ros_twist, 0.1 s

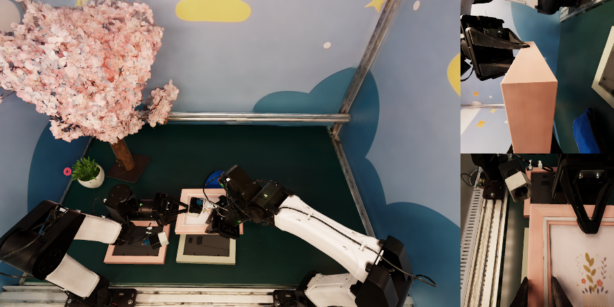R 159 -18 194, -1 65 -76, 100 -1 -2, 24. L 218 57 173, -1 -100 -1, -3 1 -100, 18. Camera -130 -75 868, 64 0 -77, 1 -100 0

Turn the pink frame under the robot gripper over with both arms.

right_twist: {linear: {x: 0.002, y: -0.001, z: -0.006}, angular: {x: 0.00, y: 0.00, z: 0.00}}
right_gripper: {position: 0.000}
left_twist: {linear: {x: 0.003, y: -0.003, z: 0.017}, angular: {x: -0.01, y: -0.18, z: 0.00}}
left_gripper: {position: 0.000}
